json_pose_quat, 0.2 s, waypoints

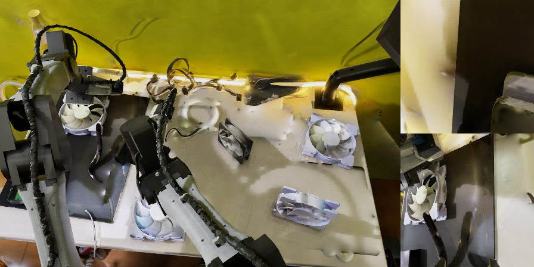R 358 305 94, 47 65 -60, 24 -75 -62, 34. L 481 542 16, 41 17 -89, -84 -32 -45, 0. Camera 71 11 754, 48 21 -85, 41 -91 0
{"right": {"position": [0.358, 0.305, 0.094], "rotation": [0.354, -0.894, -0.024, -0.274], "gripper": 0.034}, "left": {"position": [0.481, 0.542, 0.016], "rotation": [0.193, -0.802, 0.551, -0.125], "gripper": 0.000}}

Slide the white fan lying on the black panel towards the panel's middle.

{"right": {"position": [0.358, 0.305, 0.095]}, "left": {"position": [0.455, 0.532, 0.022], "rotation": [0.165, -0.808, 0.555, -0.107]}}
